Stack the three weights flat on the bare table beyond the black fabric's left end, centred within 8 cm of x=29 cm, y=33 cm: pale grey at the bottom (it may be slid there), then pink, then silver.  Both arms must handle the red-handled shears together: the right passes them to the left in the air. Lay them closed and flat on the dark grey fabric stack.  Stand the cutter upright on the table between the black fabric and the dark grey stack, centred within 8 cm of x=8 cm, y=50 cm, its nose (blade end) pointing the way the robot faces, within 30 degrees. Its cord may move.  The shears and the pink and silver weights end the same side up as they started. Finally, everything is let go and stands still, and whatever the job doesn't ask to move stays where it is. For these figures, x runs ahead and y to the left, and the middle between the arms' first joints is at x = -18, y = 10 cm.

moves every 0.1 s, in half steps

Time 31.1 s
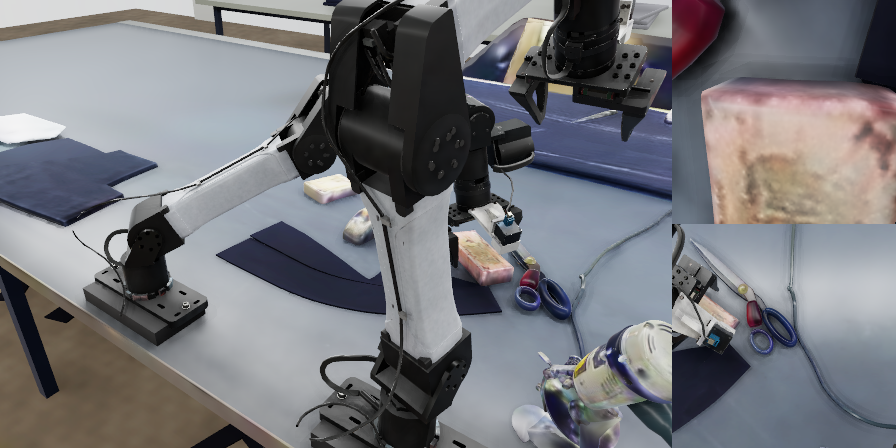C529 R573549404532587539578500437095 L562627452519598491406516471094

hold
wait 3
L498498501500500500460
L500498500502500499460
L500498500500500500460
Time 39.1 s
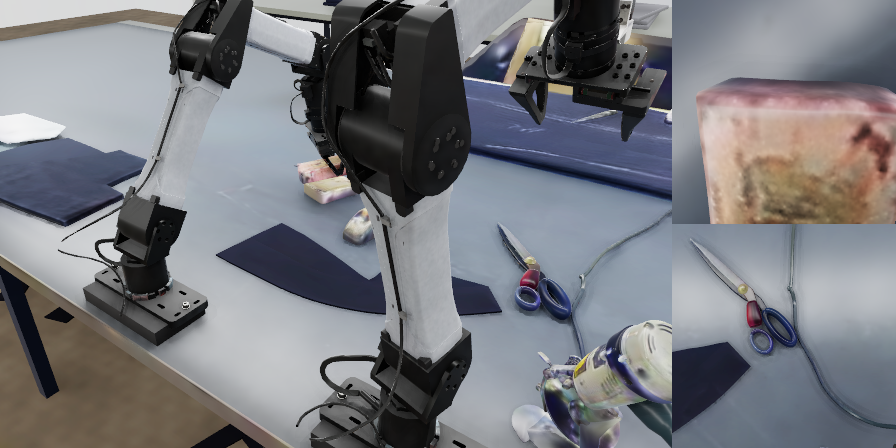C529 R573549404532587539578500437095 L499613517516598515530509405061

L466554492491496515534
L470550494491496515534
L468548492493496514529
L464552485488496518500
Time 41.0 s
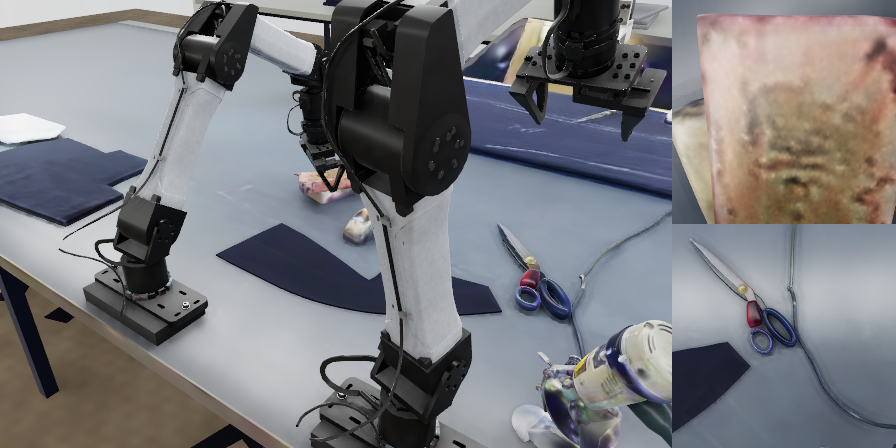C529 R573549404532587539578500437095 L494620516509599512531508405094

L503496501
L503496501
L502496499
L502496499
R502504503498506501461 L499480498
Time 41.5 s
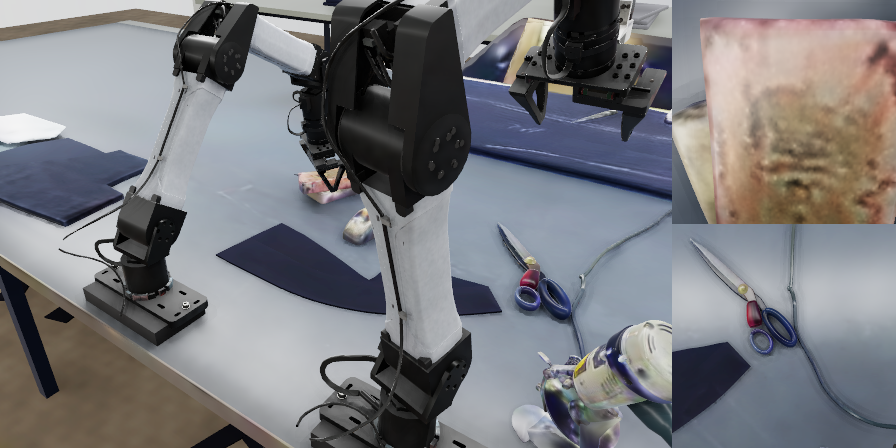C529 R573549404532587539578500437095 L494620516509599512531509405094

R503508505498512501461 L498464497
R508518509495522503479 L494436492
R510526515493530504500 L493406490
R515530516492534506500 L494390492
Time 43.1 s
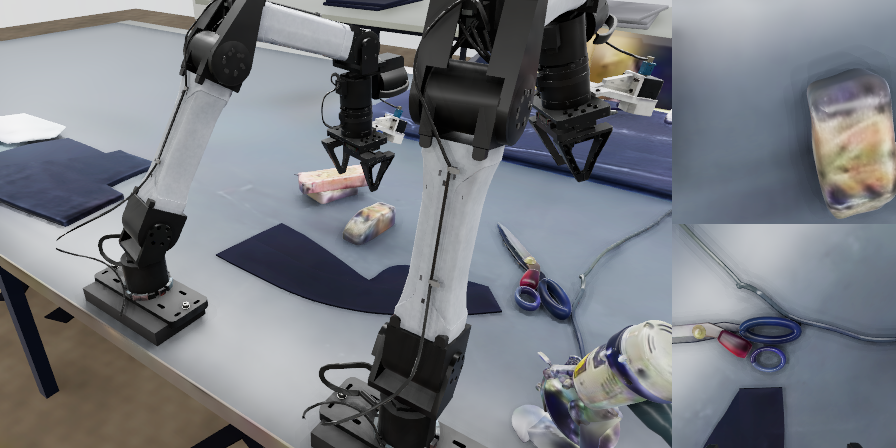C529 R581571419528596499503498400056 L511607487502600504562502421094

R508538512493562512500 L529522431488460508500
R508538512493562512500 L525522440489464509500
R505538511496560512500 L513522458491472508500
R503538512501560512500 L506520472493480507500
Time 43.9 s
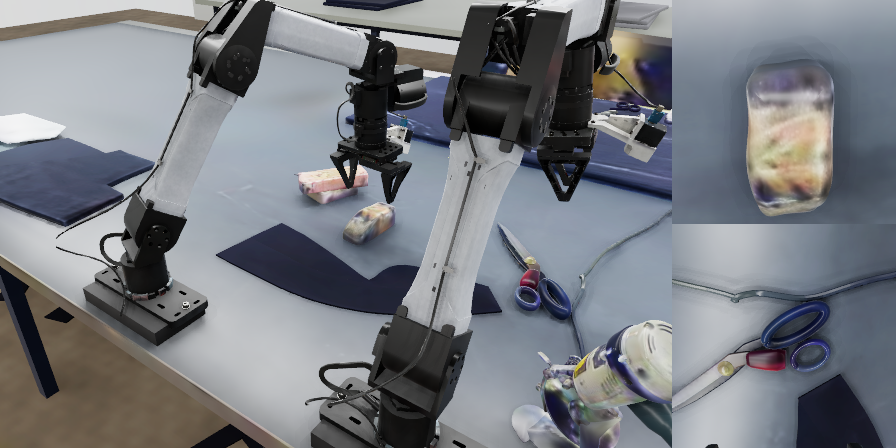C529 R584583428514599491451500413056 L516609478500600500575500434094

R507542517504560517500 L497510492497498507500
R504542517505560518500 L498508494497498507500
R501542516503560519500 L499506496
R501542516503558519500
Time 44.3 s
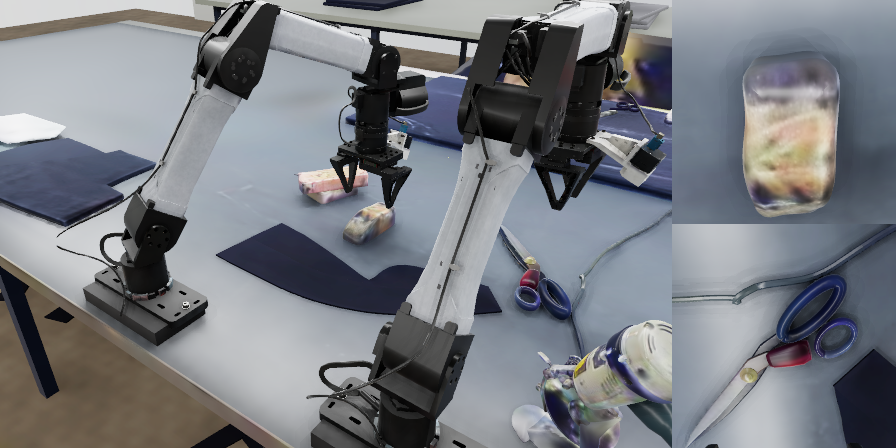C529 R586590433505600494429499430056 L515611477497600498575501434094

R499530510500544514500 L501494502
R497528507497540514500 L501494502
R500524507499536513500 L501496502
R501526504497534514500
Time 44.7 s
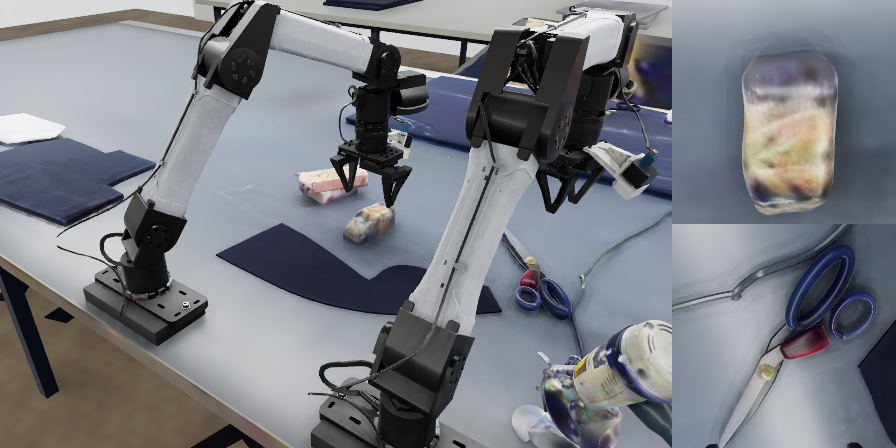C529 R587593436500600496418498442056 L515611477497600498576501434094

R499526498494530513500
R497524499496526512500
R496522498495524511500
R497520499495524511500
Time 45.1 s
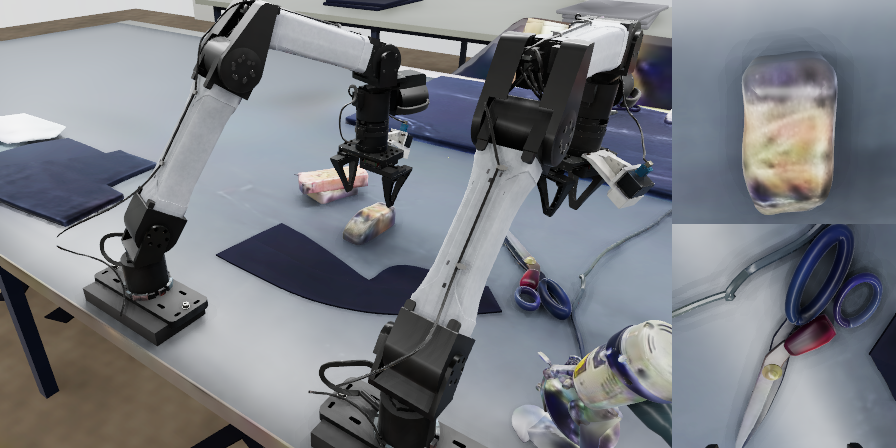C529 R588595437496600498412495453056 L515611477497600498576501434094

R500524500495524511500
R499520498494520509500
R494516492494514509500
R496510491494508506500
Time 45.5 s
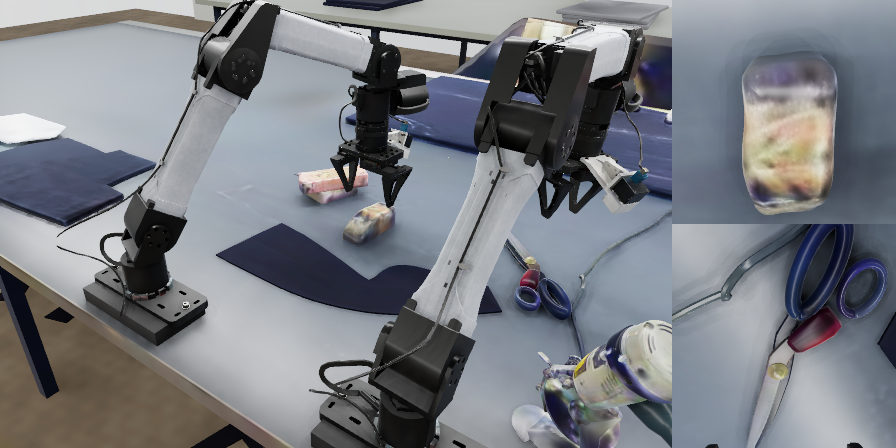C529 R588597439493600499408494461056 L515611477497600498576501434094

R495508489494506506500
R497508488493504504500
R496508486493504504500
R496508486493502504500
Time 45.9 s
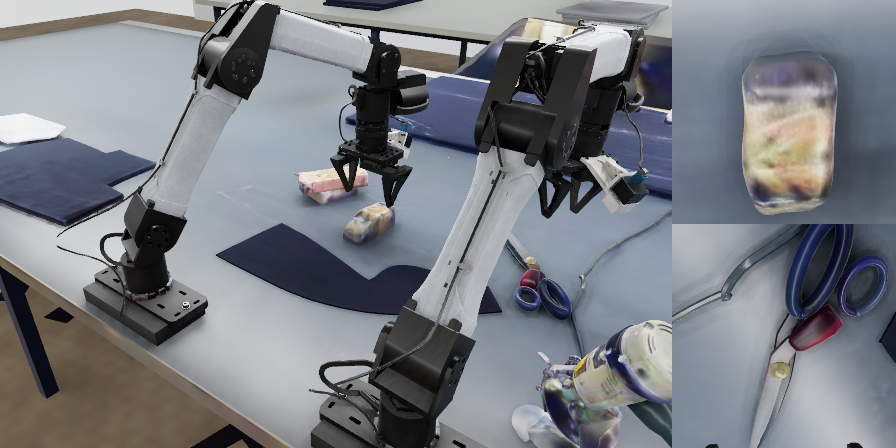C529 R588597439493600500408494462056 L515611477497600498576501434094

R495508489493502504500
R493508490493500504500
R496506493
R498502497
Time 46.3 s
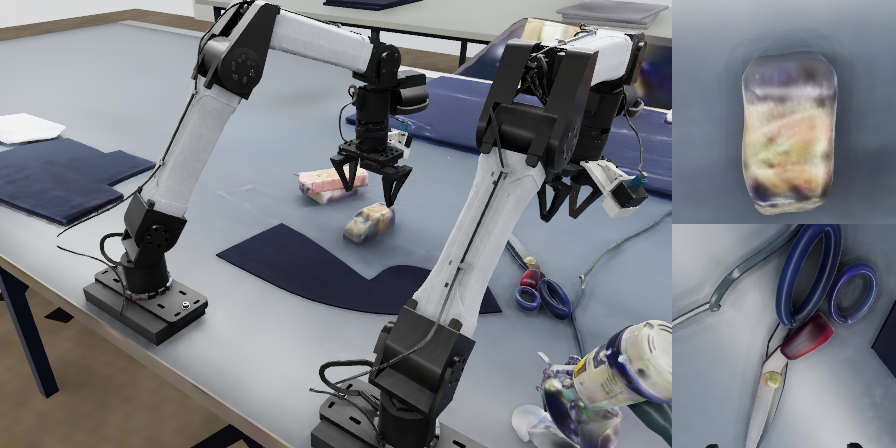C529 R588599437491600497408490463056 L515611477497600498576501434094

hold
R501496502
R501496502
R503496501
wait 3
R501506504504500499500 L504508502499502498500
R498516508 L506516506499504498500
R494544516514498503500 L509536506500506500500
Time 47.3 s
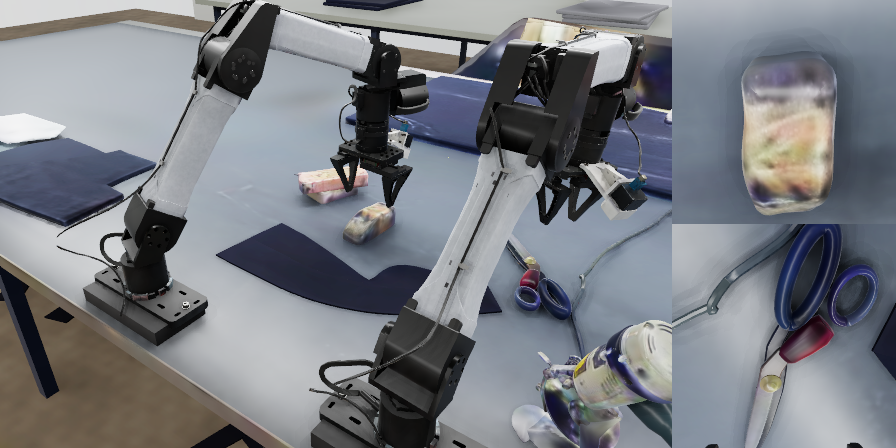C529 R587601437490599496408489463056 L516611477497600499575501434094

R488564525521498506500 L508556509500506500500
R489566534528498506500 L507570507498506501500
R497556545534500501500 L498580501496504505500
R501544552538500499500 L496576501496504505500
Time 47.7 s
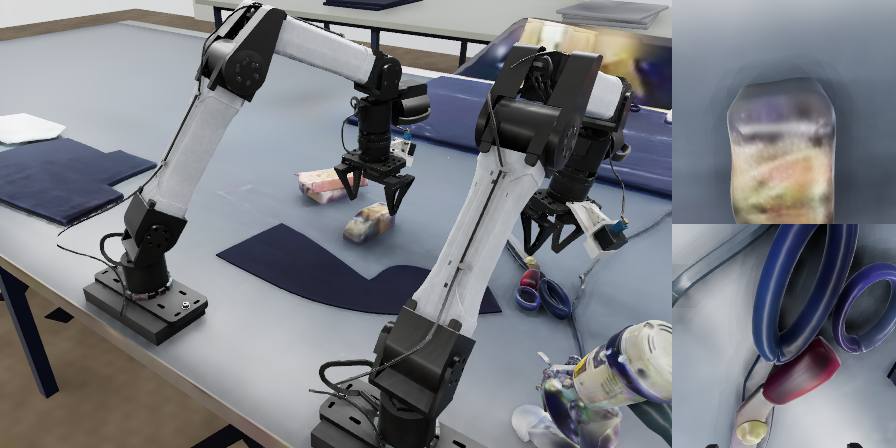C529 R584615438484599499408484463056 L517616478499600500574501433094

R503536548537498497500 L494564499
R504518543531498496500 L496550501
R504510536526498495500 L494544499
R504506531520500494500 L493542497496502505500
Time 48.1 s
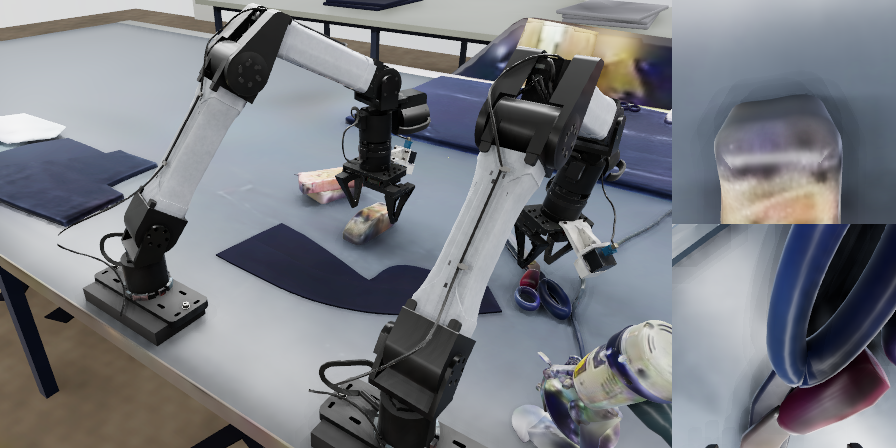C529 R584623442483598508408488462056 L518620479500600500574500432094

R501506523515498497500 L489542495494502506500
R496506519512498497500 L488538496496500508500
R497506517511500498500 L487536494496500508500
R492510513509500499500 L487534494494500506500
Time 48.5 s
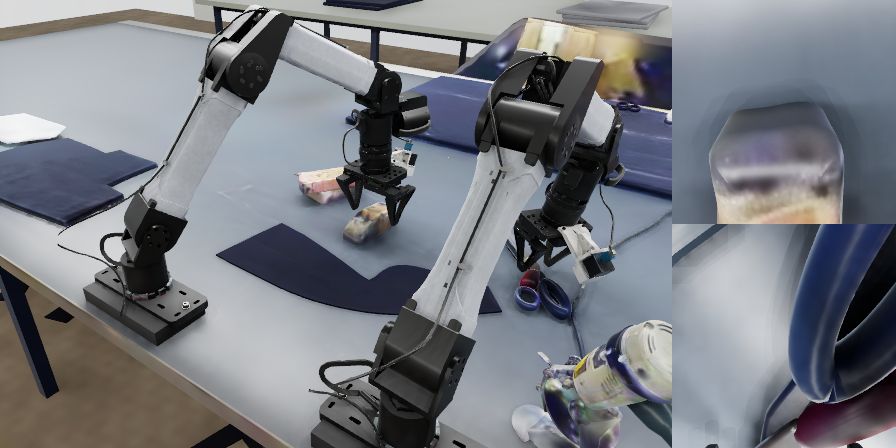C529 R584626443485598511408490461056 L518621479500600500573500432094

R493510512507500500500 L487532494494500506500
R493512512507500500500 L486532493496500508500
R491508511508500502500 L487528494494500506500
R489510509507500503500 L492516498
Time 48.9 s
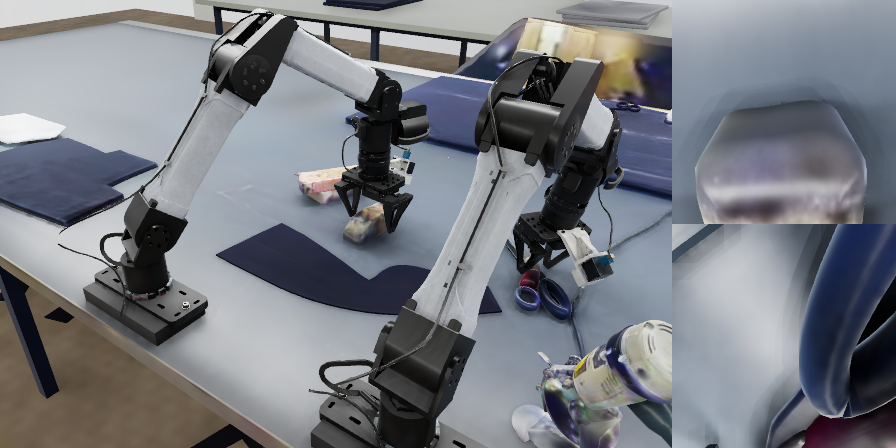C529 R585627444486598512408491461056 L517625478497600499573501432094

R488510508 L497506499
R491506508
R490506507
R490506507
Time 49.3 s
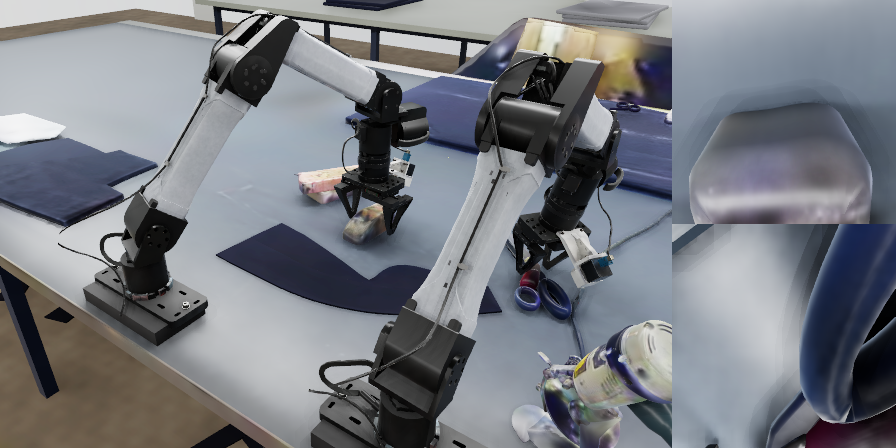C529 R585627444485598513408491461056 L517626478497600498573501432094

R490506507
R492506506
R492506506
R492506506
R492506506
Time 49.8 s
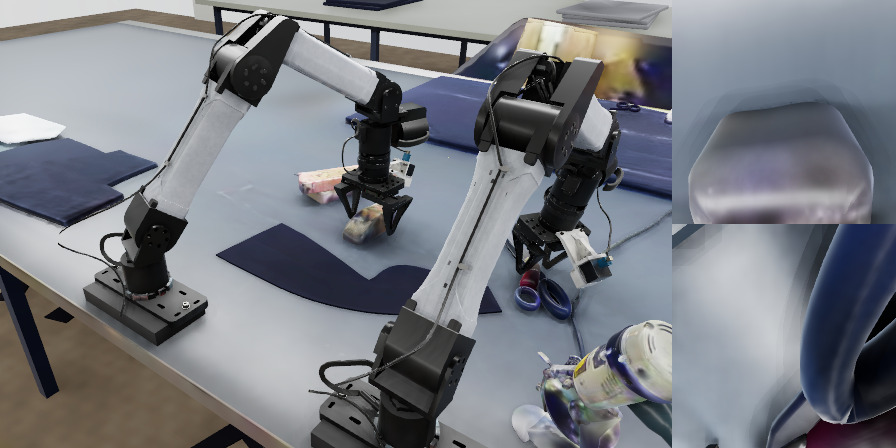C529 R584627444486598514408492462056 L517626478497600498573501432094

R491506504
R492506503
R493504500
R493504500
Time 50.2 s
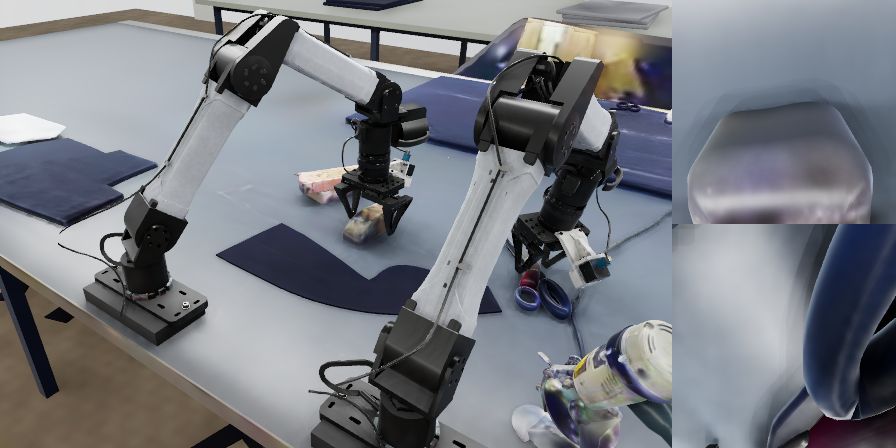C529 R584627445486598516408493462056 L517626478497600498573501432094

R493504497
R493504497
R493504497
R493504497
R493504497
R493504497
R493504497
R493504497
R495504496497498502460 L500498500502500499460
R493504497497500502460 L501498502502500499460
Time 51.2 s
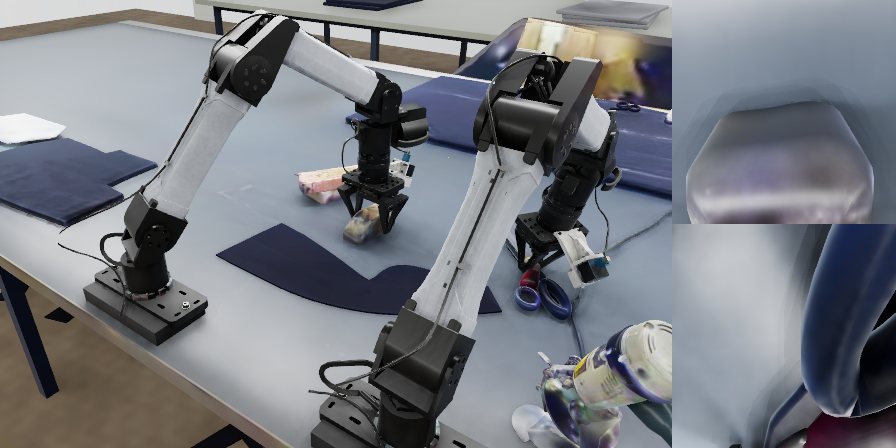C529 R583627445485598516408492461031 L516626478497600498573501432065

R497504495497500502464 L501498502502500499460
R507504493496500498476 L503494501502500499460
R507504493496500498476 L503494501499500498460
R507504493497500499476 L503494501500500500460
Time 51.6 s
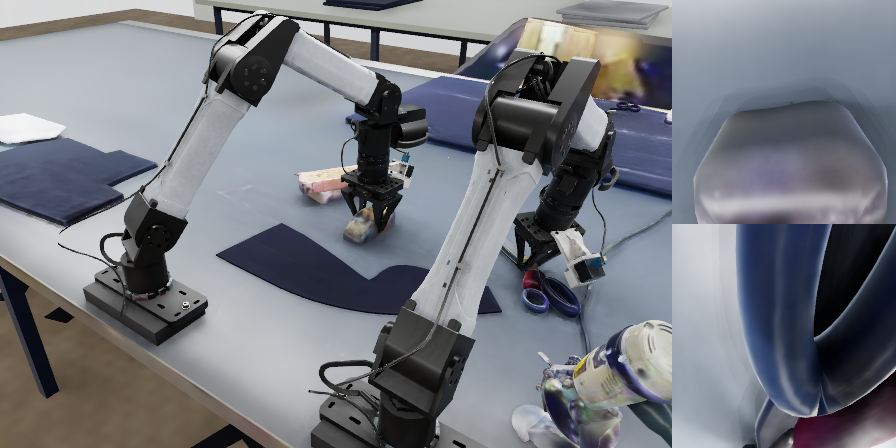C529 R582627446484597516408491461026 L516626478496600499573502432052

R506502494 L504494502501500497460
R506494494 L513478506503500493490
R506484494 L519462511507500488490
R504458495 L523436513507500486490
R503432498 L527410516511500483490
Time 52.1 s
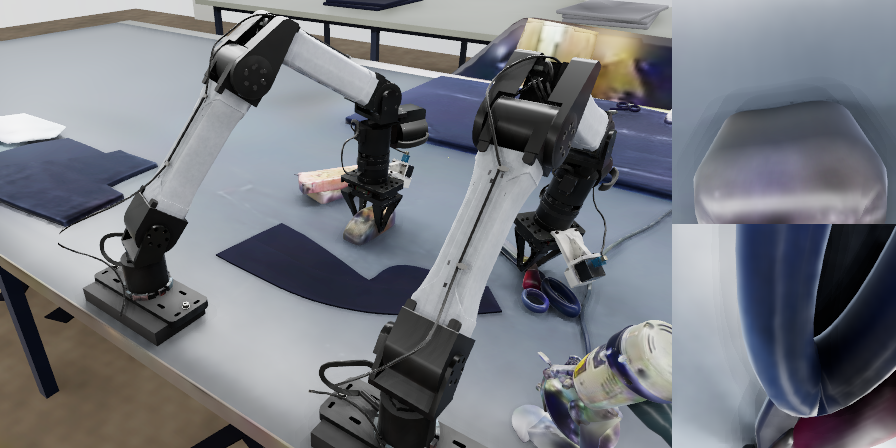C529 R582627445483597515409490461026 L516626478496600499573502432052

R501400509501490497490 L525374517509500482490
R505370526504482495490 L520342516512500482490
R508388523507484493490 L518356517512500482490
R489394524505474497490 L508342512513502484490
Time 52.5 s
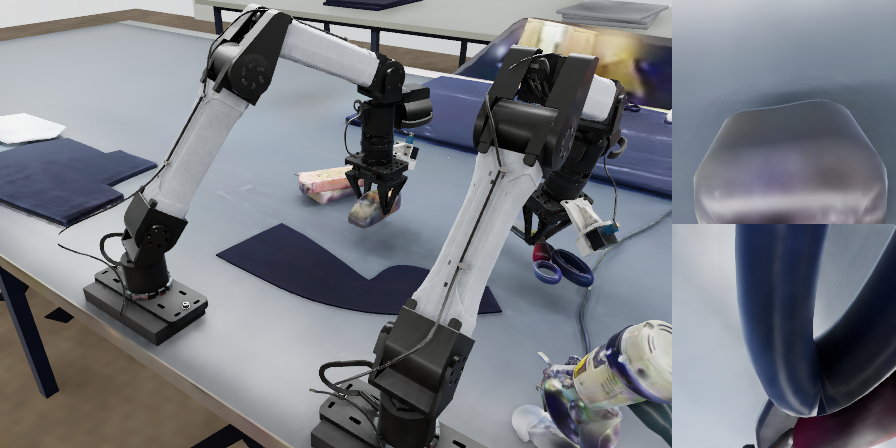C529 R584615448483598513411491455026 L518616479499600499573500432052

R472400519500464500490 L497332507510502486490
R477412515500470500490 L496356505509502489490
R459418515505466497490 L489364519511506488490
R438428500502464499490 L477376530511510491490
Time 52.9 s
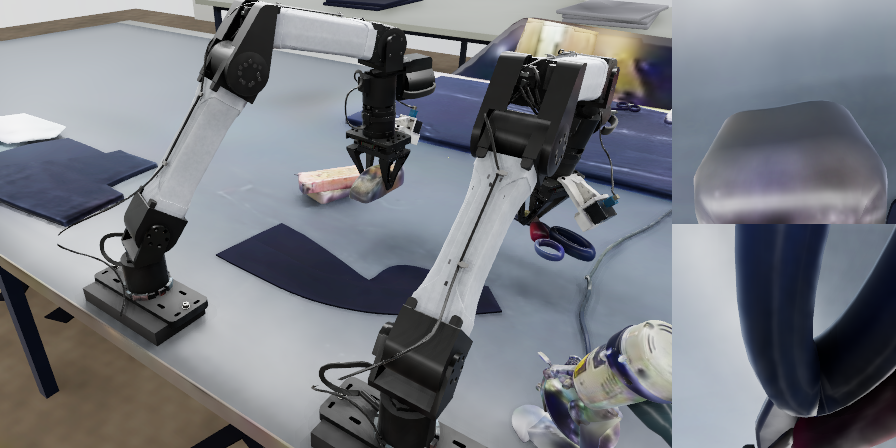C529 R581608452481598510418490443026 L519605479500600499572500431052

R420432502502458499490 L464394555511518491490
R413428510508454497490 L457412576513524491490
R413424514511452495490 L451438590513530494490
R414420511514454493490 L453448591513536494490
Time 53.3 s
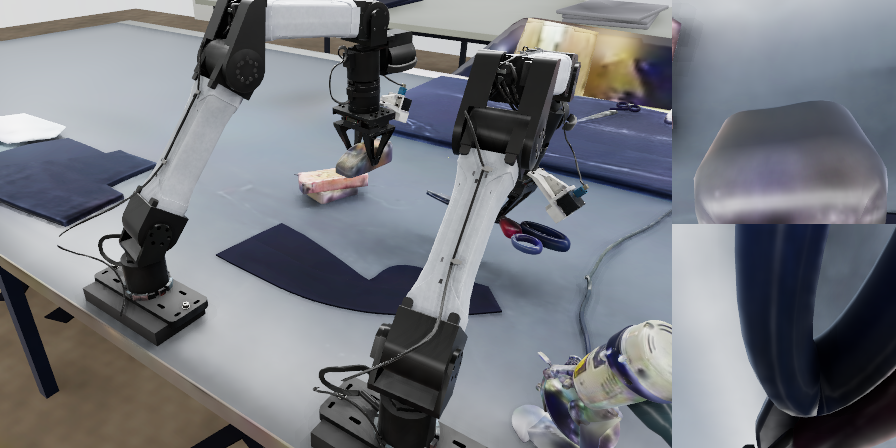C529 R568608453476597500434484427026 L513596488501600500566499425052

R415414506514454493490 L457458591512540497490
R414410504516456495490 L461466590512542497490
R416408507517456493490 L463470589513542498490
R417412505517456493490 L460468589513542498490
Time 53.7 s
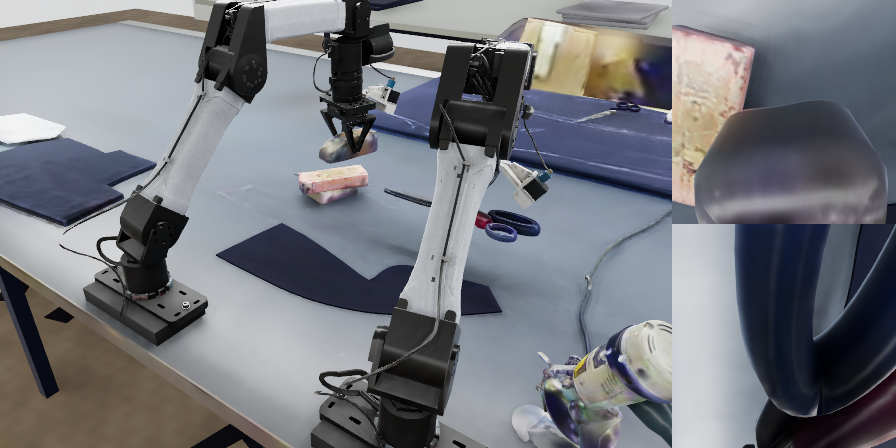C529 R551605456475597495456484412026 L505596503501600500551500414052

R416414503517456493490 L459464587515540497490
R416414503520454494490 L461462586517540496490
R417414502523456495490 L467474570515534497490
R417414502524456493490 L475486553512528499490
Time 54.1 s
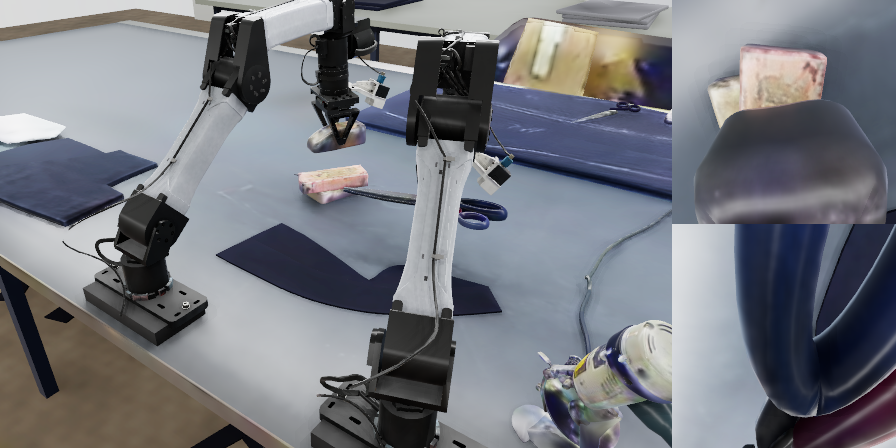C529 R537602457477597491479486403026 L499596515501600503537502407052

R418414504526456495490 L487500530509520499490
R418416506526456495490 L499510520508514497490
R419416508528454496490 L505512516509508496490
R418414511531454496490 L508510519512504492490
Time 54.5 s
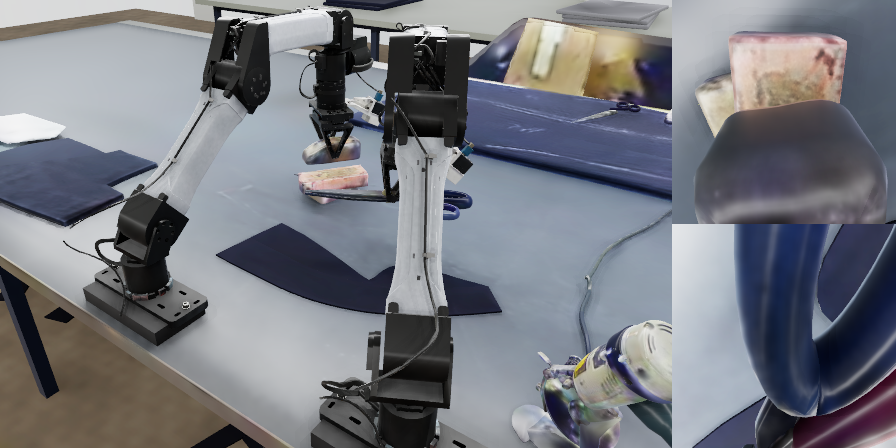C529 R522601458479597488503489401026 L497605516497600498530499405052

R441412513531466496490 L511490524515502490490
R467412512529478497490 L512470526518500488490
R489416509527490497490 L512454526520500487490
R504420507525496498490 L507466517513500491490
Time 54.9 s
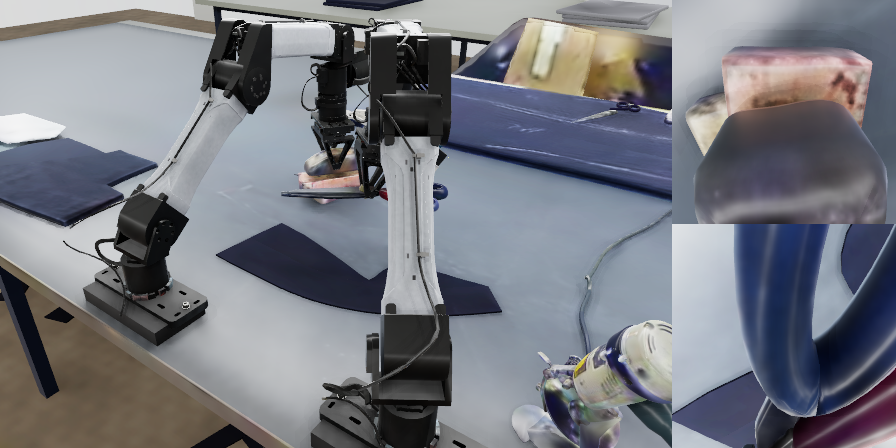C529 R514599459480597489516492402026 L498611517498600499530500405052

R506424506524498496490 L504472509508500494490
R506424506524500496490 L504486502504500499490
R506424506524500496490 L504504495499500503490
R506424506523500499490 L504504495501500502540
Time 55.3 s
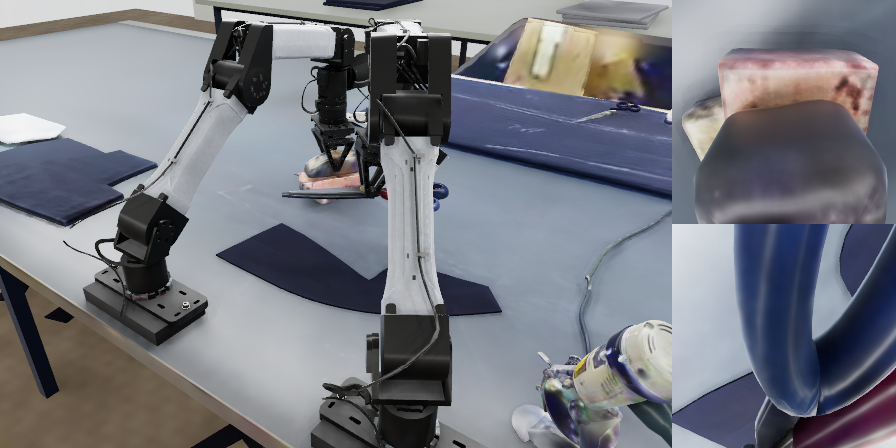C529 R515599459481597489516492402026 L497612517498600498530499405055

R506424506523500499490 L501500497501500502540
R504428507523500499490 L503492501503500501536
R503442505519500500490 L502492499503500501505
R503464505512500499490 L502492499
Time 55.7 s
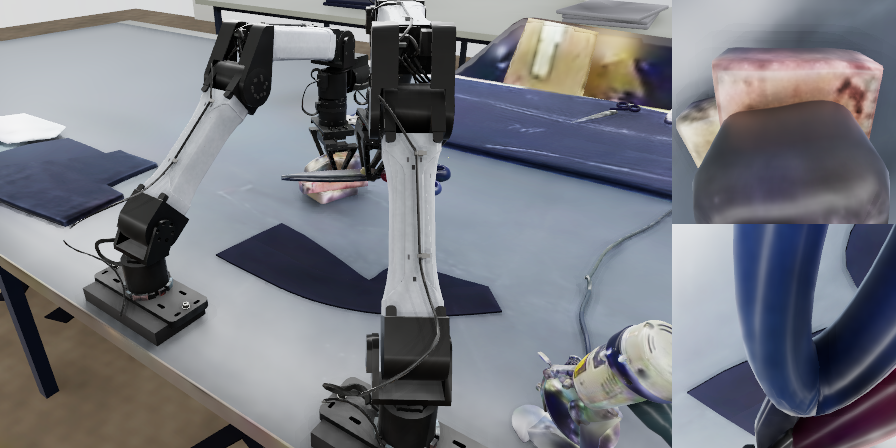C529 R515590459481598498517501401026 L497613517497600498530499405094

R502488503 L502492499
R502506503 L502492499
R502510503 L500492500
R502510503 L497466499
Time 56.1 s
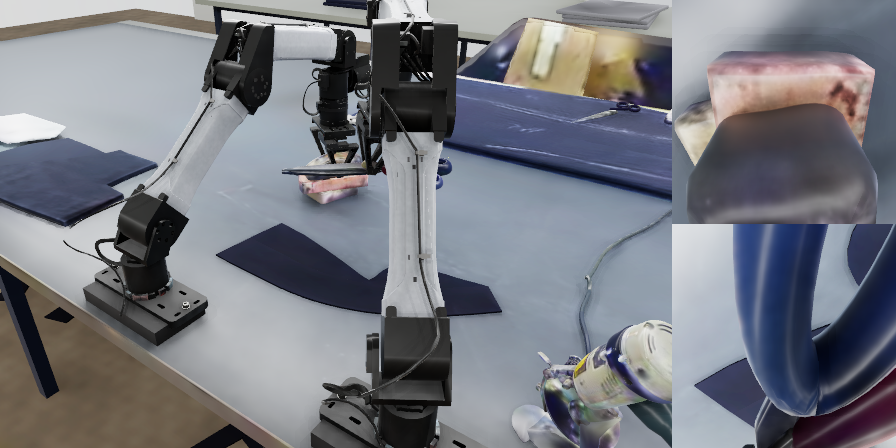C529 R515588459481598500517503401026 L498612516497600498529499404094

R499510503 L498442501
R499510503 L499418503505498497500
R499510503 L497422499507498496500
R499510503 L490450488500498500500
